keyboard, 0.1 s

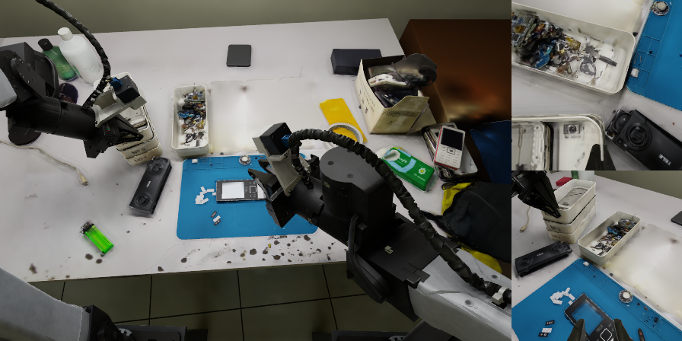R 0 403 219, -66 38 64, 70 1 72, 22. L -246 456 327, 55 78 29, 43 3 -90, 2. Camera 549, -1 88 48, 100 1 0

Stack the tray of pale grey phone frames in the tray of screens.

L> x2
